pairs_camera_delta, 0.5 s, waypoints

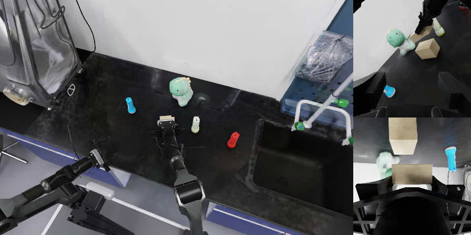R -52 38 1155, -15 -50 86, -99 9 -12, 57. L -303 141 1046, 68 -44 58, 44 88 16, 71. Camera 1154, 0 -54 -84

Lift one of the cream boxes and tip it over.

R: position x=-40 y=+66 z=-75 rotation rx=-20.9 ry=-26.3 rz=-18.4 grip=-11 | L: position x=+130 y=-30 z=+36 rotation rx=+18.7 ry=+14.8 rz=+33.7 grip=-1
